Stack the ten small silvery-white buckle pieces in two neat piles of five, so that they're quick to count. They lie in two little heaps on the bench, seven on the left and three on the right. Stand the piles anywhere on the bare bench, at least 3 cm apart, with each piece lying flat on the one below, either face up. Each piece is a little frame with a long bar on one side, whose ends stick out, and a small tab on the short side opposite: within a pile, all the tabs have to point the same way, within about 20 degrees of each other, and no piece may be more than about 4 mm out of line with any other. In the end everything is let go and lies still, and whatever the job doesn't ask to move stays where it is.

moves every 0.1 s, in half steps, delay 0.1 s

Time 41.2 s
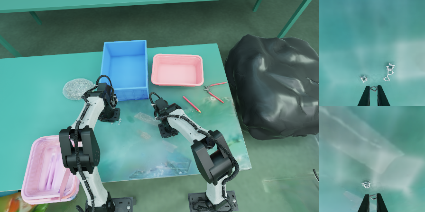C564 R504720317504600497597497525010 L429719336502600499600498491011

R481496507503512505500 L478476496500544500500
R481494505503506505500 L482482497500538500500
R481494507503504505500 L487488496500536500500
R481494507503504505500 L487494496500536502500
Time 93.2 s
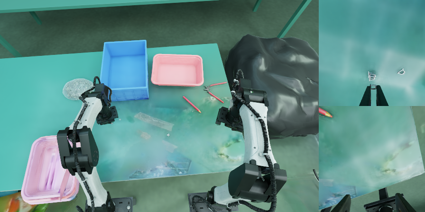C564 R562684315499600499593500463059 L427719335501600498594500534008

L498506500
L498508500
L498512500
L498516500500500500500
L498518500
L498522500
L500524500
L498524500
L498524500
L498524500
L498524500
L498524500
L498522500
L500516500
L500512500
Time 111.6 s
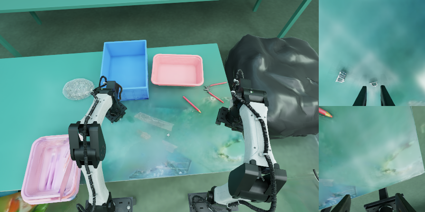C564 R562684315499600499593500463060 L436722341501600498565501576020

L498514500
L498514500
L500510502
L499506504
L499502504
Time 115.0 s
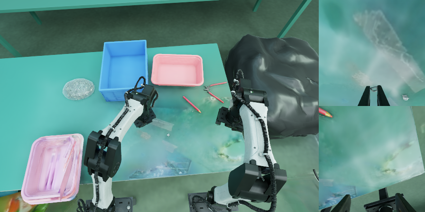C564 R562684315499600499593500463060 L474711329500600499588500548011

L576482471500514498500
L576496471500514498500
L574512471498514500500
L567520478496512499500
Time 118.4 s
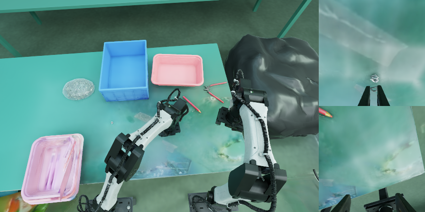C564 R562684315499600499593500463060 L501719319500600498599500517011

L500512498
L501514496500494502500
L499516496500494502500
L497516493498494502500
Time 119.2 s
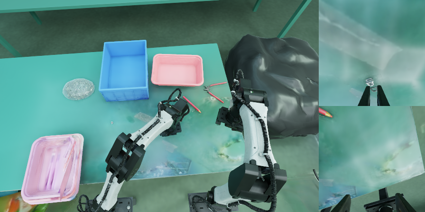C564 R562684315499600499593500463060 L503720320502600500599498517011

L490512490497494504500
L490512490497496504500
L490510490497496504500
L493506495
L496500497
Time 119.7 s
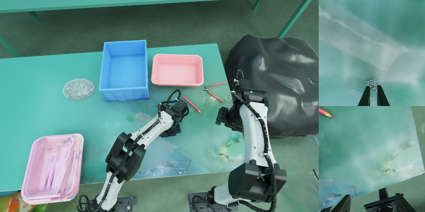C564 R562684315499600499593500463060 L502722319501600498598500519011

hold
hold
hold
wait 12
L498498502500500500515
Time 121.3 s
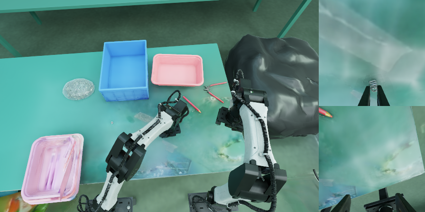C564 R562684315499600499593500463060 L502722318500600498598500520011

L498498500500500500515
L500498500500500500509
hold
hold
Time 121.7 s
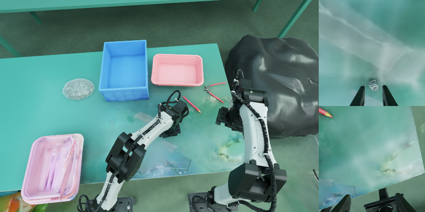C564 R562684315499600499593500463060 L501722318500600498598500520025

hold
L501476504505500497500
L505456507507500493500
L506440509510500490500
L508430510512500488500
L506424503507500493536
L505422497500500498536
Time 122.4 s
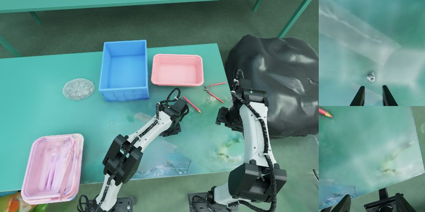C564 R562684315499600499593500463060 L502715319504600503598496519042

L504424491495500503518
L501426482493500505500
L497446473488500510500
L491460470486500512500
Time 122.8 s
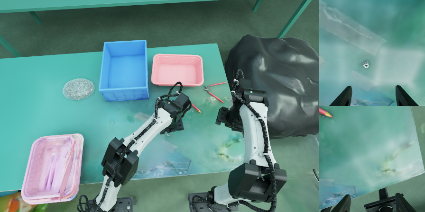C564 R562684315499600499593500463060 L504704320505600504598495518060

L490478478486498510500
L489498482488498510500
L488512486488496510500
L492514490490496508500
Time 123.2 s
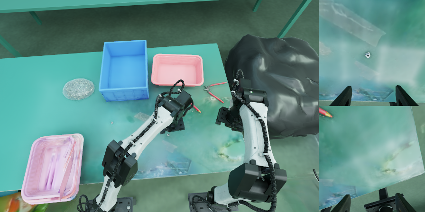C564 R562684315499600499593500463060 L504699318503600502598497518060

L495514493493498507500
L499514496493498505500
L498512498493498505500
L498508498
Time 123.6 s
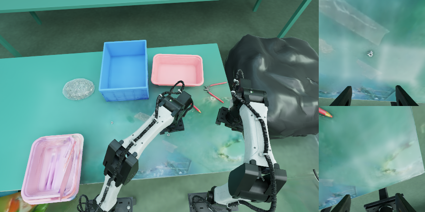C564 R562684315499600499593500463060 L503701317501600500598499519060

hold
hold
hold
hold
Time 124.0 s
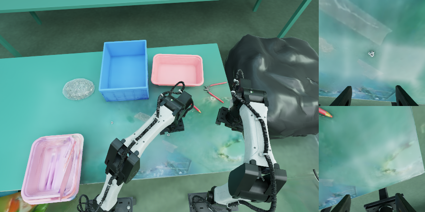C564 R562684315499600499593500463060 L503701317499600498598501519060

hold
hold
hold
hold
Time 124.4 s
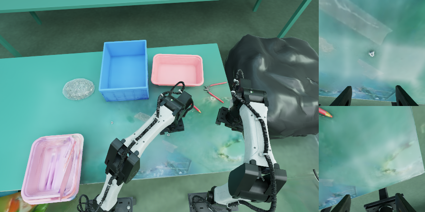C564 R562684315499600499593500463060 L503701317499600498598501519060

hold
hold
hold
hold
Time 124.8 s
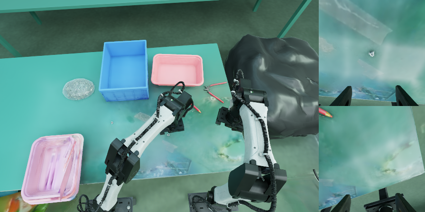C564 R562684315499600499593500463060 L503701317499600498598501519060

hold
hold
hold
hold
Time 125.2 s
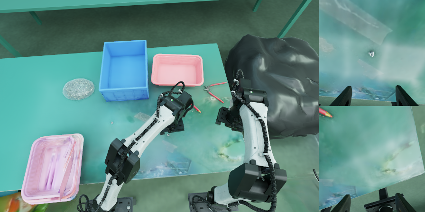C564 R562684315499600499593500463060 L503701317499600498598501519060

done
